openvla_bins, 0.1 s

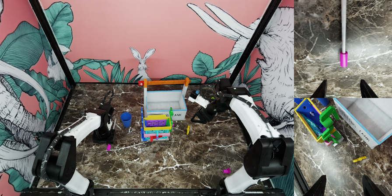R 240 91 816, -52 42 74, 58 -46 67, 59. L -209 233 862, -2 67 75, 100 7 -4, 51. Camera 887, 1 -64 -76

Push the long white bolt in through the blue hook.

128 128 128 128 128 128 164 129 126 128 129 129 127 139
